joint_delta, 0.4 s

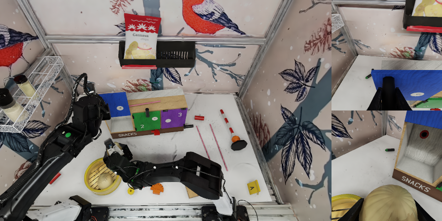R joints 74 117 74 17 36 12, 250 196 146, 76 53 -36, 59 -81 6, 63. L joints -26 65 68 -25 -31 -12, 358 227 354, 93 13 -34, 14 -99 -1, 17. Camera -116 -31 883, 63 -2 -77, -1 -100 2

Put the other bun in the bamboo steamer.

R525567718211410577495 L499499494504500496483
